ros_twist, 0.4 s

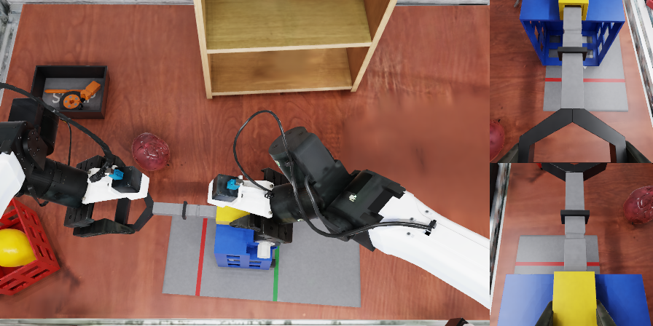R 219 30 149, 5 71 -70, 100 -8 -1, 30. L 232 203 151, -5 -66 -75, -100 6 2, 76. Camera 22 22 855, 37 0 -93, 0 -100 0

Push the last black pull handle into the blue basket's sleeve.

right_twist: {linear: {x: 0.000, y: 0.000, z: 0.000}, angular: {x: 0.00, y: 0.00, z: 0.00}}
right_gripper: {position: 0.000}
left_twist: {linear: {x: -0.001, y: -0.011, z: -0.001}, angular: {x: 0.00, y: 0.00, z: 0.00}}
left_gripper: {position: 0.035}
